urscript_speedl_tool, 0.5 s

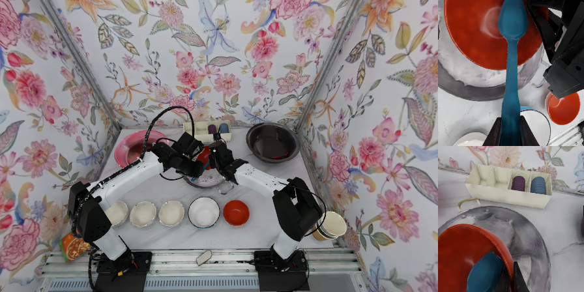R -5 703 538, -17 58 80, 97 -3 23, 6. L -88 687 426, 35 90 27, 89 -23 -39, 19. Camera 872, 0 77 64, 100 0 0

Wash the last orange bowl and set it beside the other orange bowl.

speedl(in_tool([-0.002, -0.002, 0.000, 0.00, 0.00, 0.00]), a=5) # right
rq_move(255) # right
speedl(in_tool([-0.007, -0.088, -0.022, 0.48, 0.01, -0.15]), a=5) # left
rq_move(255) # left
